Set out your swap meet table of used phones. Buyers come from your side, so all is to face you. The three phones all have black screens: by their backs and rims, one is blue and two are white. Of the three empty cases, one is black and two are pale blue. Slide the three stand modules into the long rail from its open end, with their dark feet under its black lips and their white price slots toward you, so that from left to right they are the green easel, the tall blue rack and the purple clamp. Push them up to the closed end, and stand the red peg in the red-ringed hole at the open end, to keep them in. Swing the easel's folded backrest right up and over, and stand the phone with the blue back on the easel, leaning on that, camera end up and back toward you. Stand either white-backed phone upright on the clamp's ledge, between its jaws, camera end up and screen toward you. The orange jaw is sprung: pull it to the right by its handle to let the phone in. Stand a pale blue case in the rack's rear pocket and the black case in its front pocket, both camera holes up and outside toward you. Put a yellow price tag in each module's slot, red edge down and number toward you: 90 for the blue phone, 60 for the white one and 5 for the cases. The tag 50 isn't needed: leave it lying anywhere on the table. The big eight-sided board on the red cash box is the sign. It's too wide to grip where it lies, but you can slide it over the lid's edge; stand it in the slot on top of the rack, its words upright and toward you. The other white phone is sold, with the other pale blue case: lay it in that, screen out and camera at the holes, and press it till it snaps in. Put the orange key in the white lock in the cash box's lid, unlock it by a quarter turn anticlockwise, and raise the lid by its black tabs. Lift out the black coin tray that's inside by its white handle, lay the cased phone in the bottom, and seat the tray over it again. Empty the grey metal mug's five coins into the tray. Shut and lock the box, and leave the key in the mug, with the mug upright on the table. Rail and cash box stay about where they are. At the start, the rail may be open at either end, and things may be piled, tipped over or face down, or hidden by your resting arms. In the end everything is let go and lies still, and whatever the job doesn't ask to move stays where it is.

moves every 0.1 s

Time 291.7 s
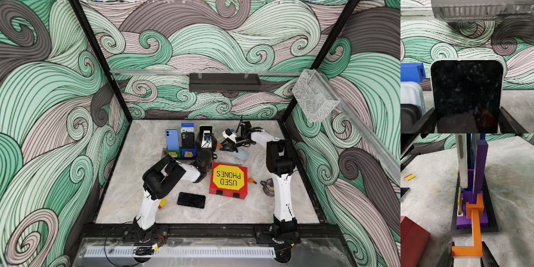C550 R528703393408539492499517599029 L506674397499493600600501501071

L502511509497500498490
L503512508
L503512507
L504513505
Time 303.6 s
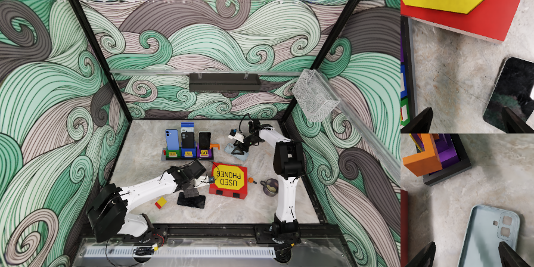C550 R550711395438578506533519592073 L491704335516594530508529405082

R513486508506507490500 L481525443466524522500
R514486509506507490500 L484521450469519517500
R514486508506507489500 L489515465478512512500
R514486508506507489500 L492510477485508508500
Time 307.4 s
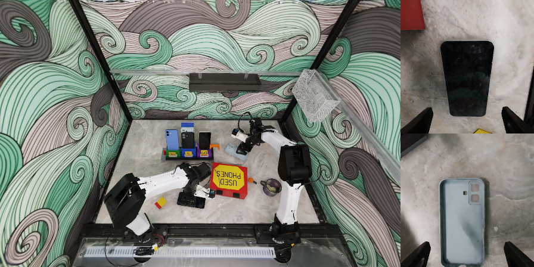C550 R561710397467591524556499583085 L488711322501600498485499401082

R500502500
hold
hold
hold
R496508501 L502509502501500499500
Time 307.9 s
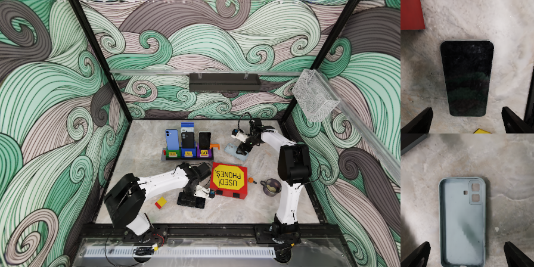C550 R561711397467591524556499583085 L488711322501600498485499401082

R493516502 L504516504
R492518502501500499500 L505518505502500498500
R493520500 L505517504
R496515501 L504515503
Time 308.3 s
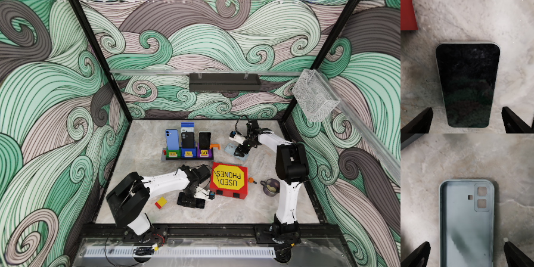C550 R558716397466591523555500583085 L488716322502600499485499401082

R498512503501501499500 L503513503501500499500
R500511503 L503512503
R500509502 L502508502
R500509499499501499500 L500507501500500500500
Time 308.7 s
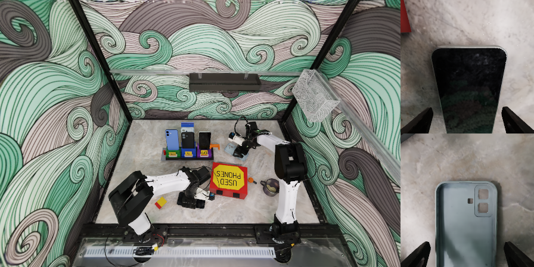C550 R557719398466591523555499583085 L489719322502600499485500401082

R501510499 L499507500499500501500
R501511498 L498509499
R501510497 L497509498
R501507498 L498506499
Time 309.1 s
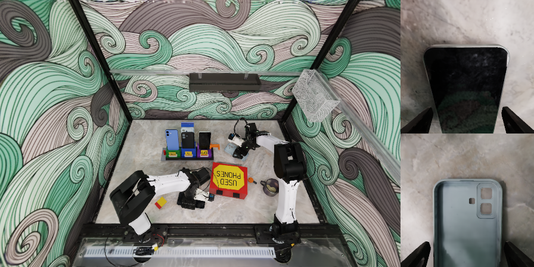C550 R557721398466591523555500583085 L488722321501600499485499401082

R501504499 L500503500
R501502500 L501501501
R501502499
R501503499
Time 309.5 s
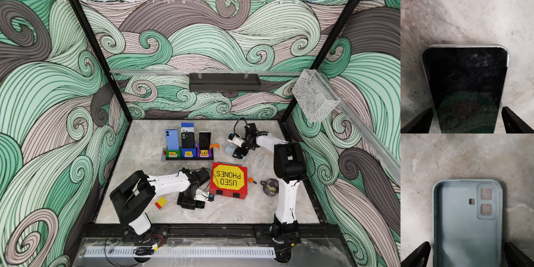C550 R557722398466591523555500583085 L488722321502600499485499401082

R501503499
R501502499
R501501499
hold
